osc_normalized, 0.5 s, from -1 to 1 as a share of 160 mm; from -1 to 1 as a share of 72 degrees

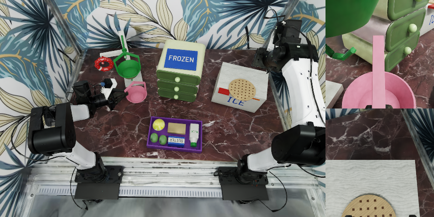R 388 -369 287, 61 -19 -77, -30 -95 -1, 50. L 343 211 132, 47 -85 -23, -87 -49 0, 10. Camera -127 11 844, 48 3 -88, 1 -100 -2

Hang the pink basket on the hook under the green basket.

[0.000, 0.000, 0.000, 0.000, 0.000, 0.000, -0.13, 0.024, 0.030, 0.003, 0.001, -0.002, 0.009, 1.00]
